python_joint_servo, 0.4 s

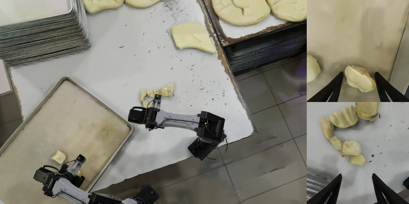R joints 34 93 64 -62 12 90, 249 -106 80, 11 -18 -98, -83 -55 1, 71. L joints 26 106 78 -65 12 102, 306 341 74, 4 -20 -98, -97 -24 1, 71. Camera 96 46 1459, 15 -15 -98, -68 -73 0
right.servo_j([0.592, 1.627, 1.124, -1.077, 0.213, 1.569])
right.gripper.move(0.071)
left.servo_j([0.458, 1.853, 1.366, -1.140, 0.204, 1.785])
left.gripper.move(0.071)

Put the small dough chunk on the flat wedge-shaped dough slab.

right.gripper.move(0.070)
left.servo_j([0.478, 1.838, 1.482, -1.273, 0.205, 1.804])
left.gripper.move(0.072)
